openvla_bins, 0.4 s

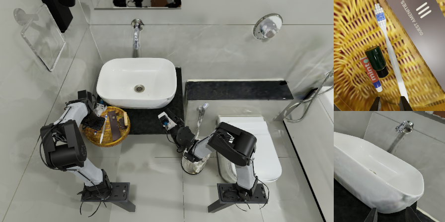R -6 9 884, -43 -78 46, 82 -55 -15, 34. L -362 83 953, -6 43 90, 95 31 -8, 24. Camera 905, -1 -56 -83

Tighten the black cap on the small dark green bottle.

128 128 128 128 128 128 93 128 132 132 135 107 93 61
